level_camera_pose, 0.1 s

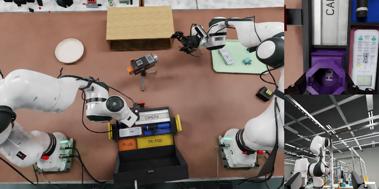R 181 779 570, -77 -50 -39, -45 0 89, 90. L -109 1000 195, 1 100 2, 13 2 -99, 69. Camera 1048, 0 94 33, 100 0 0
R545695392423450461455500589090 L473750299501600502513502401069

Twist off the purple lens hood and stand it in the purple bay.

R545695392423450461455500589089 L473751298501600502513502401083
